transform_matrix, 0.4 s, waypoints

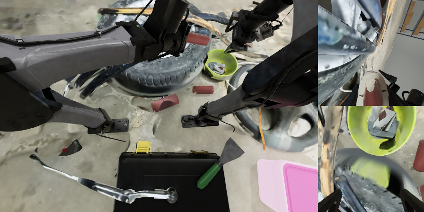R 304 -331 239, 32 5 -95, -94 11 -31, 91. L 293 -132 271, 64 -64 -43, 44 -16 88, 36. Camera -77 6 568, 30 -6 -95, -7 -100 4
right matrix: -0.089 -0.944 0.318 0.304 -0.992 0.111 0.052 -0.331 -0.084 -0.311 -0.947 0.239; gripper: 0.091
left matrix: 0.637 0.437 0.635 0.293 0.750 -0.161 -0.641 -0.132 -0.178 0.885 -0.430 0.271; gripper: 0.036

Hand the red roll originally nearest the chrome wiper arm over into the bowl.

right matrix: -0.049 -0.912 0.407 0.280 -0.980 0.122 0.157 -0.274 -0.193 -0.392 -0.900 0.279; gripper: 0.092
left gripper: 0.035
